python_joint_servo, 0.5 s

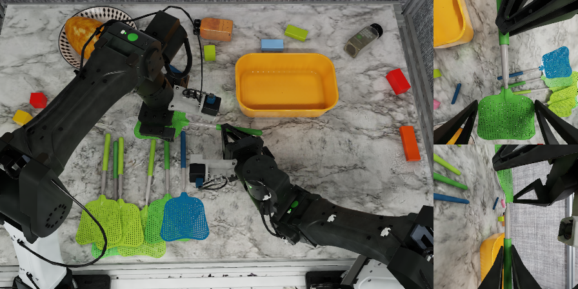R joints 50 85 28 40 24 -73, 306 -39 146, 87 41 -28, 32 -3 95, 12. L joints -30 116 108 -77 13 72, 334 66 152, -4 -24 -97, -98 22 -1, 89. Camera 6 -4 850, 36 -2 -93, -2 -100 2
right.servo_j([0.879, 1.484, 0.489, 0.692, 0.425, -1.266])
right.gripper.move(0.012)
left.servo_j([-0.523, 2.030, 1.888, -1.342, 0.229, 1.252])
left.gripper.move(0.089)

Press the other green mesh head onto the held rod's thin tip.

right.servo_j([0.879, 1.492, 0.482, 0.701, 0.448, -1.248])
right.gripper.move(0.000)
left.servo_j([-0.530, 2.060, 1.905, -1.340, 0.263, 1.243])
left.gripper.move(0.048)
